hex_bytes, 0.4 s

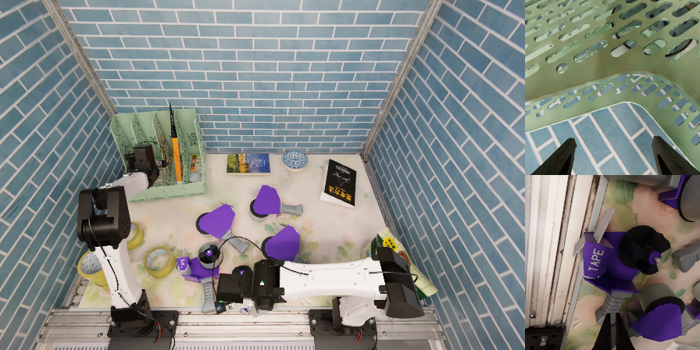R -7 748 185, -8 97 24, -34 -25 91, 5. L -530 736 653, -76 39 52, 3 82 -57, 71. Camera 880, 1 77 64, 100 -1 0

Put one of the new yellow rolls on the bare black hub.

800800800800800800F4B4E793A4ED4E29A0842819
